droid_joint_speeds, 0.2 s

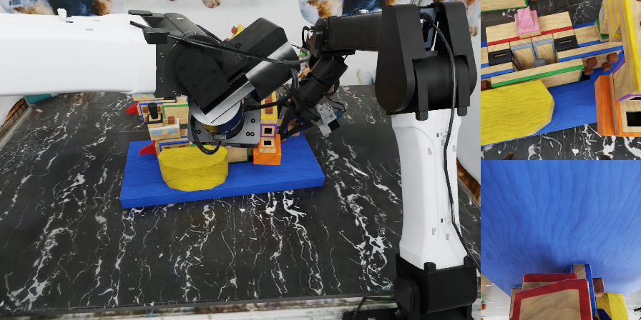R joints 6 126 107 -69 -34 92, 415 -159 80, -6 55 -83, -99 -10 1, 43. L joints -65 103 92 -53 -36 -50, 262 -39 196, 69 -9 -72, -12 -99 0, 51. Camera -158 -35 505, 74 -4 -67, -6 -100 0

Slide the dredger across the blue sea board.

[-0.05, -0.01, -0.02, -0.01, -0.02, -0.08, 1.00, 0.00, 0.00, 0.00, 0.00, 0.00, 0.00, 0.44]
